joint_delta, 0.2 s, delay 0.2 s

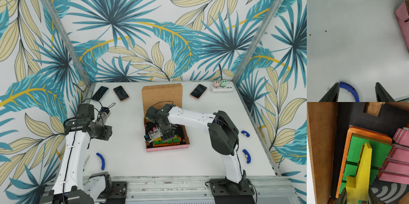R joints 53 120 96 -67 5 -56, 247 1 67, 3 -6 -100, 95 33 0, 26. L joints 9 59 55 -62 10 22, 233 310 171, 40 -12 -91, -26 -96 1, 52. Camera -128 65 859, 62 0 -78, -2 -100 -2

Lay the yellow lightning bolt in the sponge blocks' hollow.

R489486460539477484493 L500500500500500500499
